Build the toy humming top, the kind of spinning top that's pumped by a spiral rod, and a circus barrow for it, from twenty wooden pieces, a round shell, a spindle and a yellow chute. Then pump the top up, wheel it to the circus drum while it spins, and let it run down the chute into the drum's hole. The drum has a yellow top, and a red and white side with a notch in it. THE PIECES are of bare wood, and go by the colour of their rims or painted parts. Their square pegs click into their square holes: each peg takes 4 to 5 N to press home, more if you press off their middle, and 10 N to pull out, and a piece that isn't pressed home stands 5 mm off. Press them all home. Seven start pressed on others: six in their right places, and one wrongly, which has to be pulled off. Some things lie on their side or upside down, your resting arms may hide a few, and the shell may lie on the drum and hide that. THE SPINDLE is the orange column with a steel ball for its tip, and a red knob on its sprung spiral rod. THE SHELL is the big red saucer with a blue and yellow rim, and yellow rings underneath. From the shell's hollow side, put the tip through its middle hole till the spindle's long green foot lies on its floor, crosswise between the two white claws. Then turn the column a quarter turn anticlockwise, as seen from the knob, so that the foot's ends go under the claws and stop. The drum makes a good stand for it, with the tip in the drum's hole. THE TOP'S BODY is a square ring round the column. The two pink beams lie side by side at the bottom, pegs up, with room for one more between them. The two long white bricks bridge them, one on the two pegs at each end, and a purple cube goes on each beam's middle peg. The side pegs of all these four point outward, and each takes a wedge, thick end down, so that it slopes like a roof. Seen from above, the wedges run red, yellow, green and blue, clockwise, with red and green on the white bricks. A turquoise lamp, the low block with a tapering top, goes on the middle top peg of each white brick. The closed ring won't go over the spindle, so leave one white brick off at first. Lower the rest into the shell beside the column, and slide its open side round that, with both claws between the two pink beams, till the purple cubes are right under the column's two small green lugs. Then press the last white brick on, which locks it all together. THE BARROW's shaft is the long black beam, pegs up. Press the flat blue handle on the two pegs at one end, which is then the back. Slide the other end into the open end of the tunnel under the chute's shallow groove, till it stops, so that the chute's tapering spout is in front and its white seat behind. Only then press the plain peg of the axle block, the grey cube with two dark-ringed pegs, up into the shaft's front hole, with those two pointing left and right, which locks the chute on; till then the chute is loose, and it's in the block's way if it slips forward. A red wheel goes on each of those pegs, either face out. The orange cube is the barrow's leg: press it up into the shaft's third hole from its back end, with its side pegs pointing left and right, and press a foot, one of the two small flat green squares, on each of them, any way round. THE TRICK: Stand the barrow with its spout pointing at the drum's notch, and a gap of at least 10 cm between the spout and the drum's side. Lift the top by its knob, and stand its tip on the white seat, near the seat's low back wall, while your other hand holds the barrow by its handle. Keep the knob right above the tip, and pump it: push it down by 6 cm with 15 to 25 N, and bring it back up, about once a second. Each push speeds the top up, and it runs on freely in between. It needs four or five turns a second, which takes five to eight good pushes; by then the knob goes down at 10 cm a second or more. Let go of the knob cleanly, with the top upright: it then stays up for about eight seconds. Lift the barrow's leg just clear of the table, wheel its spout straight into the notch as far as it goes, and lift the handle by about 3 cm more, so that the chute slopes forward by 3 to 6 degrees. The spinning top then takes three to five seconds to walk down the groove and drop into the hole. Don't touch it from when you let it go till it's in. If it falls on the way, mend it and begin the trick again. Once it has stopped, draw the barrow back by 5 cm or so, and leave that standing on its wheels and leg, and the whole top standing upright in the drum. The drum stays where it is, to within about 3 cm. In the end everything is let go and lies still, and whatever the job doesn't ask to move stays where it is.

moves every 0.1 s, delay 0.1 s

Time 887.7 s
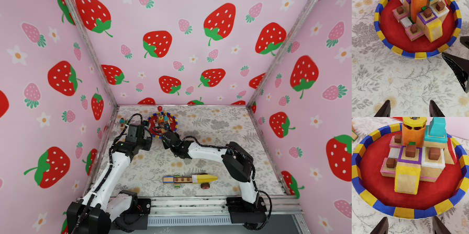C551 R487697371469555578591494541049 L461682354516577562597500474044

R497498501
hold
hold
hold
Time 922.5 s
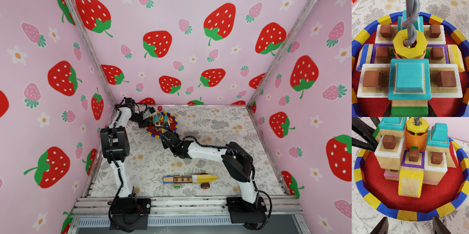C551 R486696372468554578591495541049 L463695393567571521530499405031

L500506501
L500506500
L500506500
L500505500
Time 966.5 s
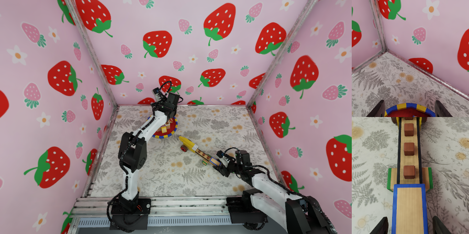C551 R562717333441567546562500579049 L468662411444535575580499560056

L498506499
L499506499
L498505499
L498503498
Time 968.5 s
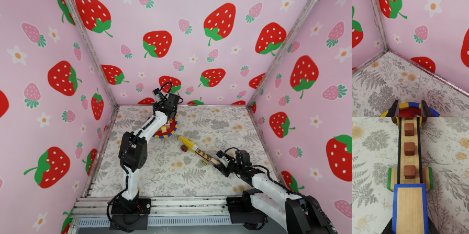C551 R562718333441567546562500579031 L467663411443535574579501561025

R500500500500499500469 L500500500499501500476
hold
hold
hold
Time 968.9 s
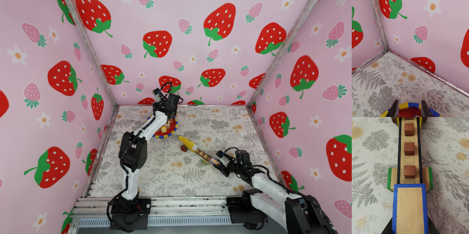C551 R562718333441567546561500579031 L467663411443535574580501561025

hold
L499490500503500498490
L498480501507499497490
L497468500510498496490
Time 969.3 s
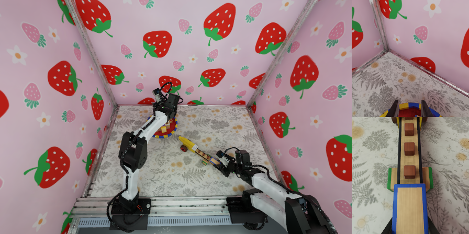C551 R562718333441567546561499579031 L467663411443535574580502560025

L496457500514497495490
L496449499513497495490
L496442499513497495490
L496436499513497495490
L496428500515497494490
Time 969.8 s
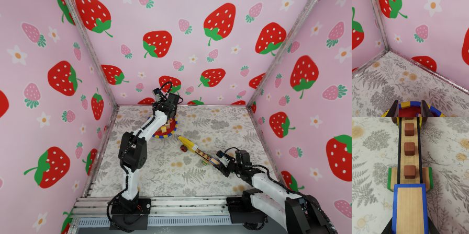C551 R562718333441567546561499579031 L467662410443537573580504560025

L496429501517497494490
L497434501518496494490
L500442500517497494490
L502445499517498494490
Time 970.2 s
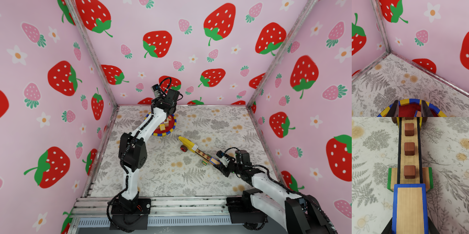C551 R562718333441567546561499579031 L466656410443538573580504560025

L507446497517499494490
L512446495518500494490
L517445493518500494490
L522444490518502493490
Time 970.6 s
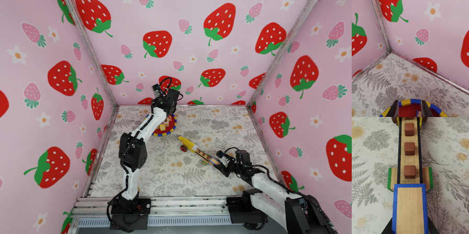C551 R562718333441567546561500579031 L468656409444538573581505559025

L527445486518503493490
L528444484519503492490
L530444481519504492490
L532443478519504491490
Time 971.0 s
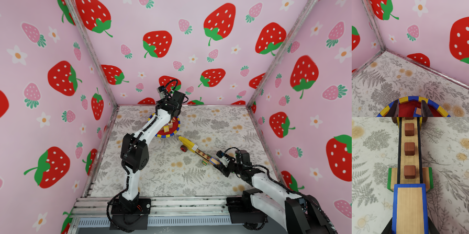C551 R562718333441567546561500579031 L477658406449539577585508552025

L533439476520504490490
L521432481521501489490
L507431485521498488490
L508432484521498488490
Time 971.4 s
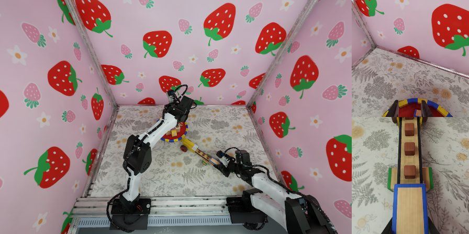C551 R562718333441567546561500579031 L489660402456540580589509544025

L517432479521500488490
L514432481520500488490
L521434477520501488490
L522434477520501488490
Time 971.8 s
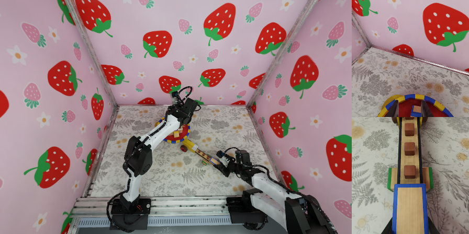C551 R562718333441567546561500579031 L494659399460540582591509541025

L528435474520503488490
L520435478519501488490
L519434477519501487490
L520433478519500486490
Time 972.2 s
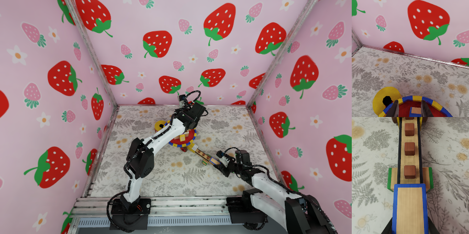C551 R562718333441567545561500579031 L505660393468541585594509532025

L525433475519501486490
L517432480519499486490
L519431481519500486490
L519432482519499485490
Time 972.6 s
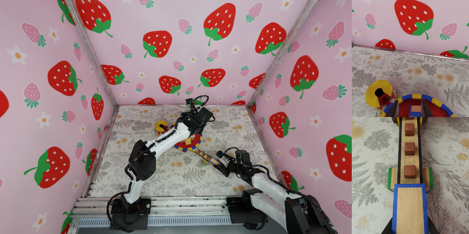C551 R562718333441567545561500580031 L514661387474542587597509524025

L525434481519500484490
L528436480518501484490
L528439481518500484490
L517442488517498485490
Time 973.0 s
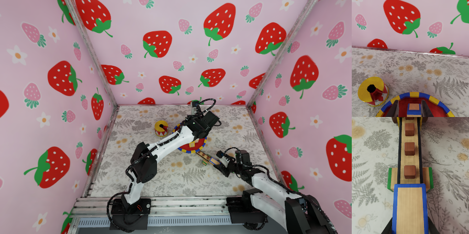C551 R562718333441567545560500580031 L523658381482541589598506517025

L514445491516497486490
L512448493516496486490
L510448496516496486490
L510448496516496486490
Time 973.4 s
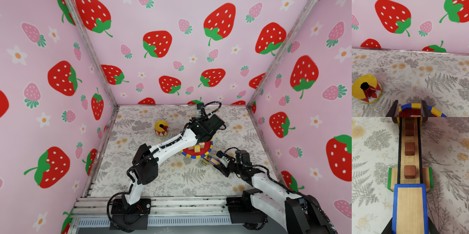C551 R562718333441567545560500580031 L528659377486541590599506513025

L509446496516495485490
L509446497516495485490
L510447497516496485490
L508447497515495485490
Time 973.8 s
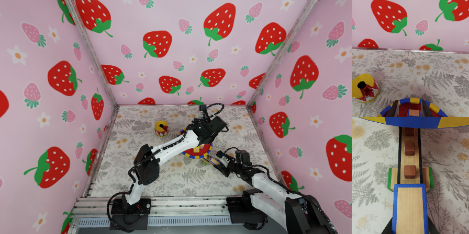C551 R562718333441567545560500580031 L531659376487541591599506511025

L506449498515495485490
L504451499515495485490
L503449500516494484490
L504448501516494482490
